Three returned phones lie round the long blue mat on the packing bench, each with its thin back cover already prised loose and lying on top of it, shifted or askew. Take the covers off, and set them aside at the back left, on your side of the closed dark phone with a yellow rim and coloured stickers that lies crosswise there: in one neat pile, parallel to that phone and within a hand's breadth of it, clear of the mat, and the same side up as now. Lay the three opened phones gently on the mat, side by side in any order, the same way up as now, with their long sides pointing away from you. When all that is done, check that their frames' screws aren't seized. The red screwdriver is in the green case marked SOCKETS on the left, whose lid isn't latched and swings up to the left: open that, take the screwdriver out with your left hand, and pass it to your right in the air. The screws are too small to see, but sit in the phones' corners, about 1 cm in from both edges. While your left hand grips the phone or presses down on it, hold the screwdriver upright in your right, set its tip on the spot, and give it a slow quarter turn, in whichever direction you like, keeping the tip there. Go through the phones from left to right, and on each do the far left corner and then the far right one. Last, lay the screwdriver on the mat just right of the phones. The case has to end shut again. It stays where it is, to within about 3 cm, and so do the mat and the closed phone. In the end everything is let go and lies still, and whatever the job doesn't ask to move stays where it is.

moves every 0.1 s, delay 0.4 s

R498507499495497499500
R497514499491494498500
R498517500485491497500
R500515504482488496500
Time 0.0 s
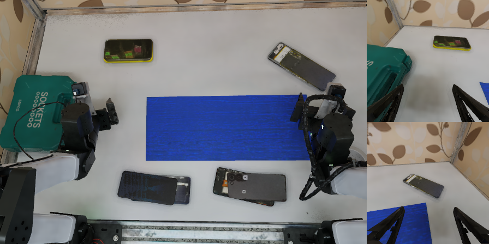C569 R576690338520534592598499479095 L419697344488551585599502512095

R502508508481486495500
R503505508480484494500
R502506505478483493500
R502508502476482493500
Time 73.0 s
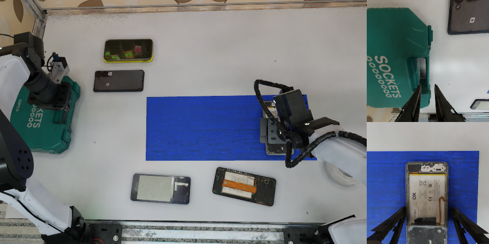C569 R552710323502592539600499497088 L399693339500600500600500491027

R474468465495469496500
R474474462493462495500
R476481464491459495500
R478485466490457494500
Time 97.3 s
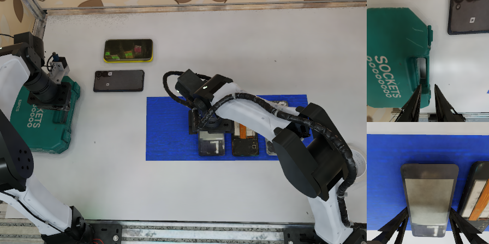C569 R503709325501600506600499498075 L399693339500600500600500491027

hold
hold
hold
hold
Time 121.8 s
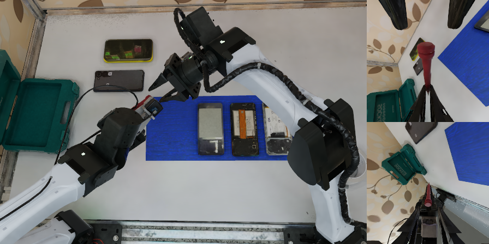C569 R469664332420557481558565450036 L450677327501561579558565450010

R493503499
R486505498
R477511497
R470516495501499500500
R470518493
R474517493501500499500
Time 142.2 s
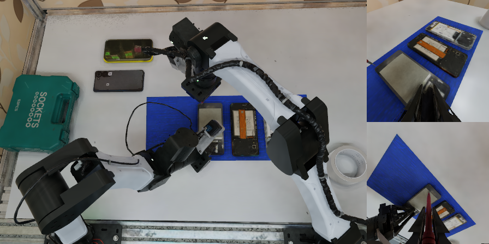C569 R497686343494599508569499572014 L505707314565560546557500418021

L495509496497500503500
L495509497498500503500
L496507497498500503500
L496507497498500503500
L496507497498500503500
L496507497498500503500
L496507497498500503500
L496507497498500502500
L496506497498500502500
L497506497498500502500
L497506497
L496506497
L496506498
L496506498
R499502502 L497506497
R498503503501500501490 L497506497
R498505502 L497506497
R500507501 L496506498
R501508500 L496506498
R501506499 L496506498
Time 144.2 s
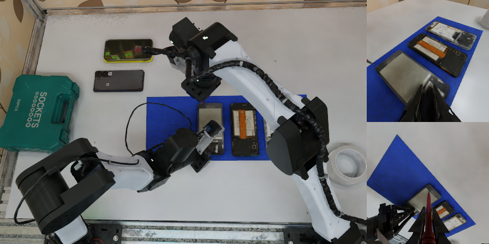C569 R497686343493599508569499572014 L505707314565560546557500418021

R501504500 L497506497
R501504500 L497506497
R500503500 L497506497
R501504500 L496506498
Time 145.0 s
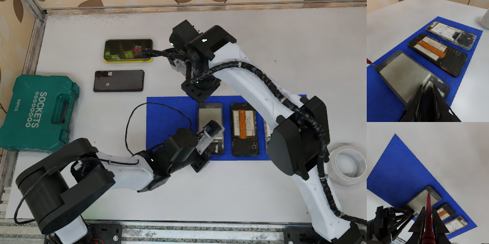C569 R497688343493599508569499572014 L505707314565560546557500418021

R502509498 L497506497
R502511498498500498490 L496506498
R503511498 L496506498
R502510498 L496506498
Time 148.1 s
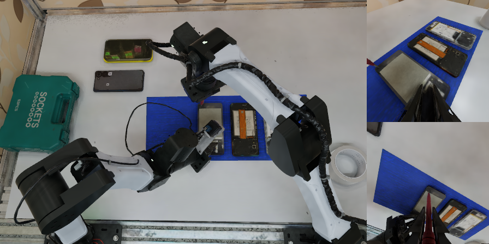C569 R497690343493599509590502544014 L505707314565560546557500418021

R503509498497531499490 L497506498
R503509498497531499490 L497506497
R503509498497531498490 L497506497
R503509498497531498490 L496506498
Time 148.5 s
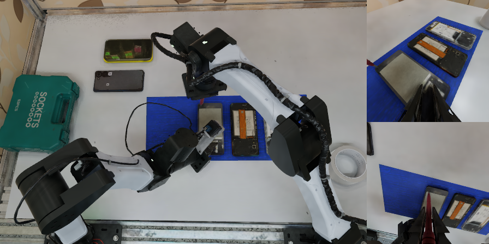C569 R497690343493599509598505518014 L505707314565560546557500418021

R503509498496531498490 L496506498
R504509498496531498490 L497506497
R504509498496531498490 L497506497
R504508497497531498490 L497506498
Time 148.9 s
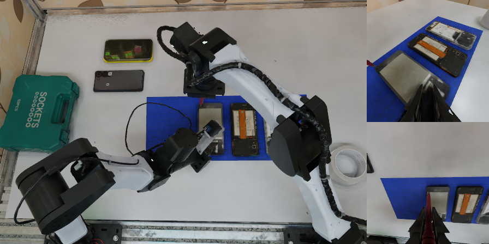C569 R498690343494599509599507490014 L505707314565560546557500418021

R503508497497531497490 L496506498
R503509497496531497490 L497506498
R504509498496530497490 L497506497
R505508498497530497490 L497506497
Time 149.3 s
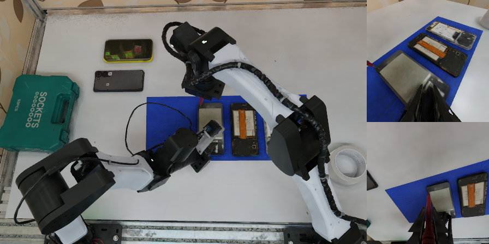C569 R498690343494599509592508463014 L505707314565560546557500418021

R505508498497525497490 L496506498
R504508498497521497490 L496506498
R504508498498516497490 L497506498
R503508498498512496490 L497506497
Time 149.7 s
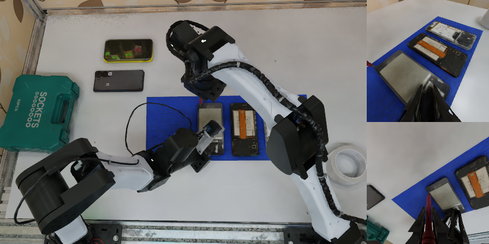C569 R498690343495600508578509438014 L505707314565560546557500418021

R504504497498508496490 L497506497
R505500497499505496490 L497506498
R506493496499503496490 L496506498
R506487496499502496490 L496506498
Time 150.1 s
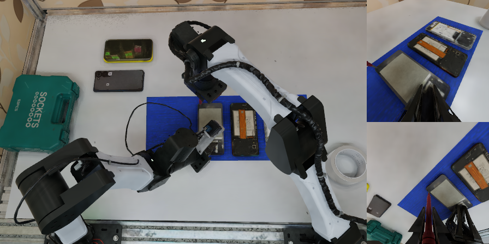C569 R498690343496600508565509425014 L505707314565560546557500418021

R504482498500502497490 L497506497
R502481501 L497506497
R502486501 L497506497
R502492501500502498490 L496506498
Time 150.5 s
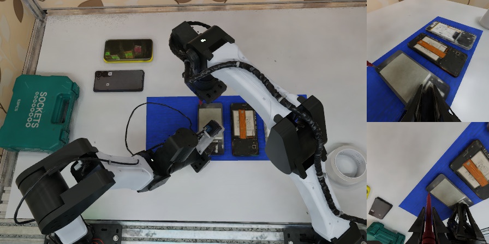C569 R498689343496600507562508422014 L505707314565560546557500418021

R503497499500501497490 L496506498
R503499498500501497490 L497506498
R502499499 L497506497
R503498499 L497506497
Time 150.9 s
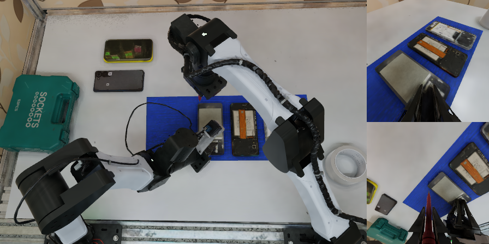C569 R498684344495600508562509422014 L505707314565560546557500418021

R503498499 L497506498
R503499499 L497506498
R507497499500501497490 L497506498
R511496499499500497490 L497506498
R516494501 L497506497
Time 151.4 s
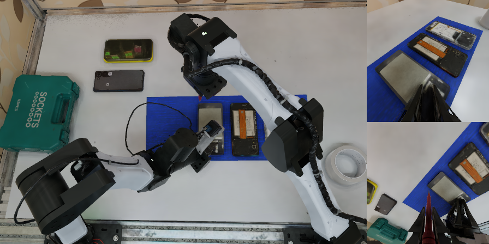C569 R498684343496600508562509422014 L505707314565560546557500418021

R520494503498499498490 L497506497
R523495506 L496506498
R525497507499499498490 L496506498
R523501504499499498490 L497506498
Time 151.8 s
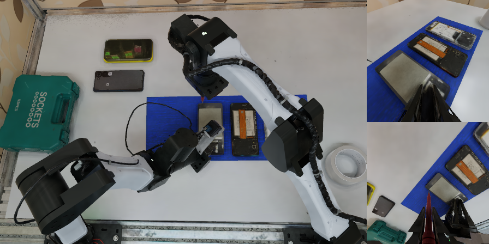C569 R499684343499600507562506421014 L505707314565560546557500418021

R519501502500499499490 L497506497
R513497501501499500490 L497506497
R508490502503499502490 L497506498
R504486503504499502490 L496506498
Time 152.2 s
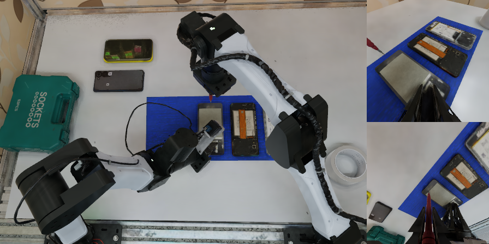C569 R506686344502600503561501421014 L505707314565560546557500418021

R503486503504499502490 L496506498
R502486503504499502490 L497506497
R502486503504499502490 L497506497
R502486503504499502490 L497506497
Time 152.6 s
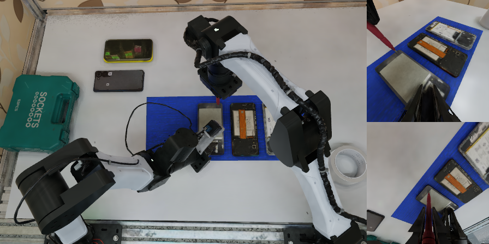C569 R510690343504600499561497420014 L505707314565560546557500418021

R502486503504499502490 L496506498
R502486503503499502490 L496506498
R501489503502499502490 L497506498
R501495502 L497506497
L497506497
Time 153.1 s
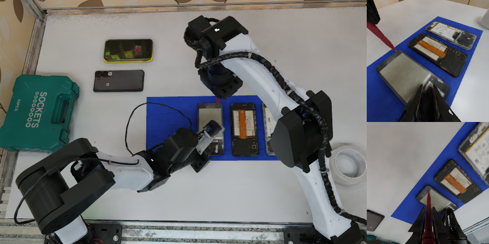C569 R510689343504600500561497421014 L505707314565560546557500418021

L497506497
R498499500 L496506498
R498499500 L496506498
L496506498
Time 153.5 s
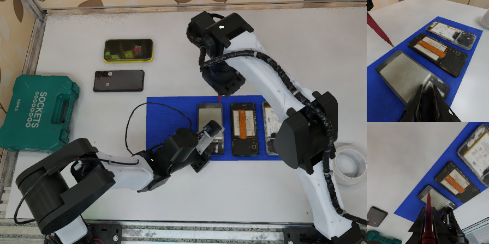C569 R511687344503600502562500421014 L505707314565560546557500418021

L497506497
R500502498 L497506497
R500502498 L497506497
R500502498 L497506497
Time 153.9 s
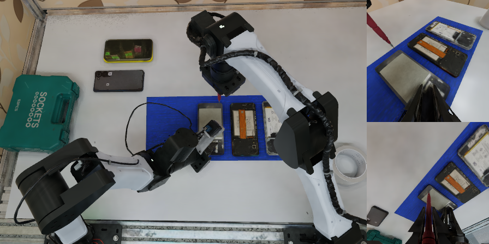C569 R511686344503600503562501421014 L505707314565560546557500418021

R500502498 L497506497
R499505498 L496506498
R497507498 L496506498
R497508498 L496506498
R498509499 L497506497
R499510500 L497506497
R498509500 L497506497
R498509500 L497506498
R497508500 L496506498
R498508500 L496506498
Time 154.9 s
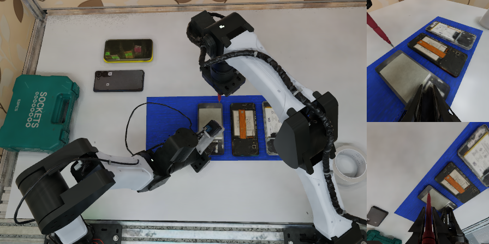C569 R511686344503600502562500421014 L505707314565560546557500418021

R498507500 L497506498
R499509499 L497506497
R499509498499501500490 L497506497
R499509498 L497506497
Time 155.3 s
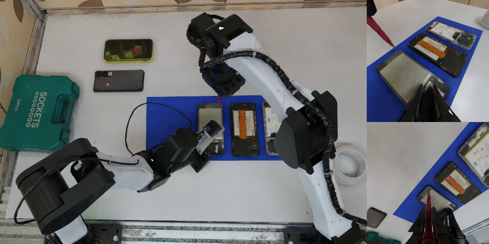C569 R511688344503600502562499421014 L505707314565560546557500418021

R499510498499501499490 L497506498
R499510499 L497506498
R499510499 L496506498
R500510499 L497506498
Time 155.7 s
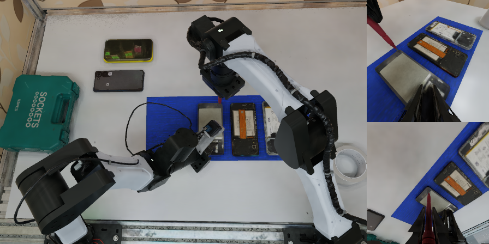C569 R511690344504600501562499421014 L505707314565560546557500418021

R500509499 L497506497
R500510499 L497506497
R500509499 L497506498
R500509499 L496506498
R500509499 L496506498
R500509499 L497506497
R500509499 L497506497
R500509500 L497506497
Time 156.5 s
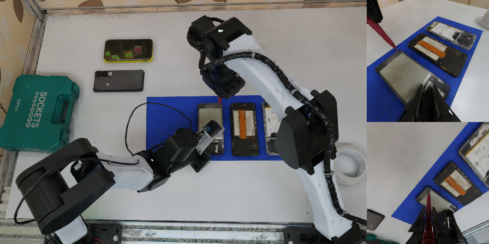C569 R511690343504600501562499421014 L505707314565560546557500418021

R500509499 L496506498
R500509499 L496506498
R499509500498494499490 L496506498
R499509500498489499490 L497506497
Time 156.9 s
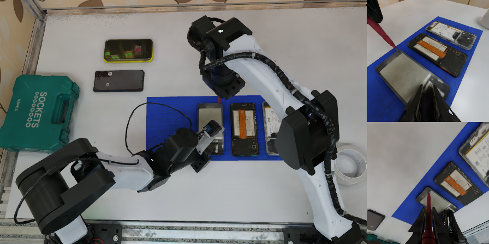C569 R511690343503600502561499421014 L505707314565560546557500418021

R499509500498482499490 L497506497
R499508501498476499490 L497506497
R499509500498472500490 L496506498
R499509500498470500490 L497506498
R499509500498469500490 L497506498
R498509500498468500490 L497506497
R498509499498468500490 L497506497
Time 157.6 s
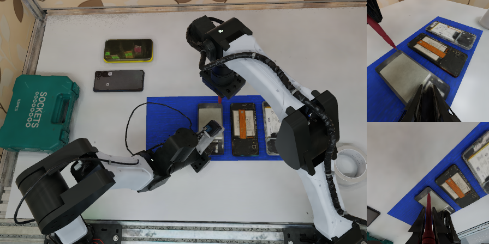C569 R511690344503600502571499430014 L505707314565560546557500418021

R498509499498468500490 L497506498
R499509499497468500490 L496506498
R498509499497468500490 L496506498
R498509498497468500490 L497506497
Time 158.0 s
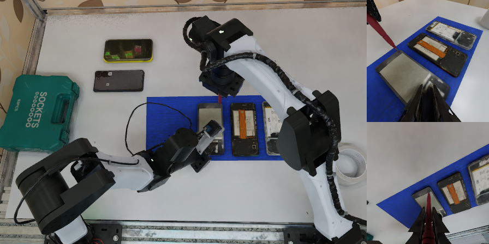C569 R511690344502600503587499452014 L505707314565560546557500418021

R498509498497468500490 L497506497
R499509497497468500490 L497506497
R499509497497468500490 L496506498
R498509496497468500490 L497506498
